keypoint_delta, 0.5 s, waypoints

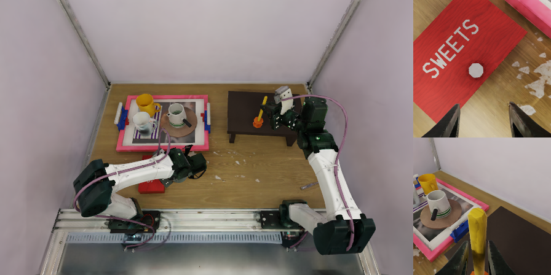R 209 627 503, -59 30 75, 78 0 62, 10. L -161 850 342, -38 85 37, 71 1 70, 34. Camera 950, 0 86 51, 100 0 0

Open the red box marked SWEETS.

R500500500508500506492500494 L494501499490492511487493501
